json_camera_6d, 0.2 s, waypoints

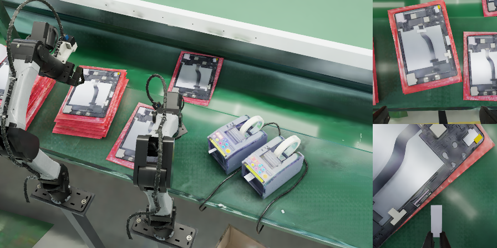R -57 46 1360, -4 26 96, 88 -45 16, 8. L -382 -154 1221, 17 16 97, 94 28 -21, 93. Camera 1203, -1 -59 -81
{"right": {"position": [-0.057, 0.046, 1.360], "rotation": [-0.474, -0.854, 0.213, 0.879, -0.449, 0.160], "gripper": 0.008}, "left": {"position": [-0.382, -0.154, 1.221], "rotation": [0.311, -0.945, 0.106, 0.935, 0.284, -0.212], "gripper": 0.093}}

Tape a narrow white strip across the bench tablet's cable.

{"right": {"position": [-0.082, 0.046, 1.369], "rotation": [-0.665, -0.722, 0.191, 0.733, -0.583, 0.352], "gripper": 0.005}, "left": {"position": [-0.382, -0.154, 1.221], "rotation": [0.311, -0.945, 0.106, 0.935, 0.284, -0.212], "gripper": 0.093}}
